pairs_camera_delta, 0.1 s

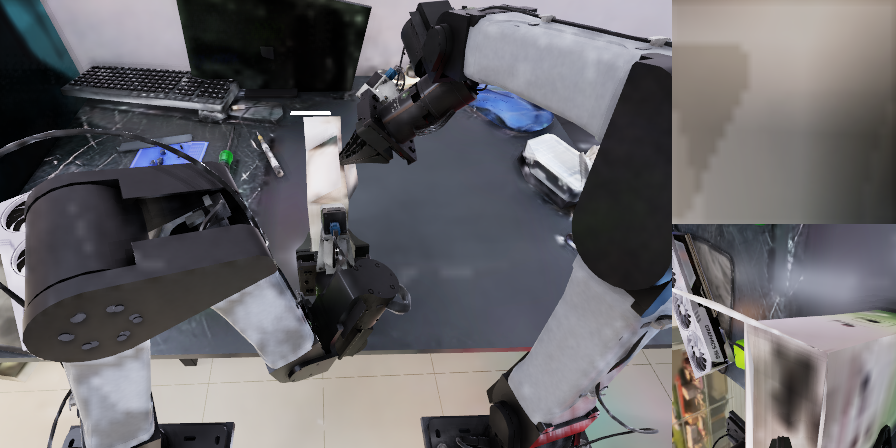R 13 -97 547, -73 39 57, 69 39 61, 0. L -10 22 596, -11 -65 76, 99 -8 8, 58. Camera 554, 1 -64 -77

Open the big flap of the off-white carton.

R: position x=-8 y=-2 z=-4 rotation rx=-0.6 ry=+0.5 rz=+0.9 | L: position x=+2 y=+5 z=+6 rotation rx=-1.0 ry=-0.1 rz=+1.3 grip=-11
